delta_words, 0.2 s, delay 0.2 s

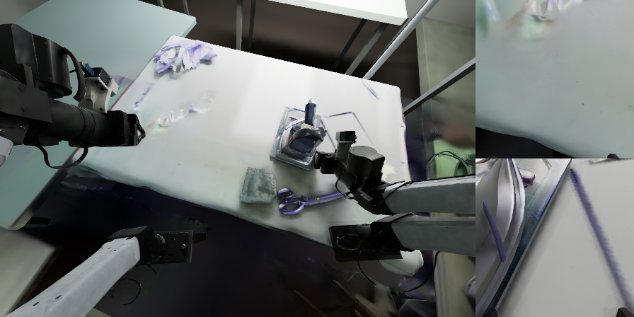R 336 547 260, -2 60 80, 100 1 1, 78. L -261 347 209, -2 91 41, 100 0 5, 70. Camera 562, 2 92 39, 100 -2 0

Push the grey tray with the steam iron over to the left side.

R left 31 up 8 near 3 ccw 5 tipleft 4 open 2 L right 0 close 1
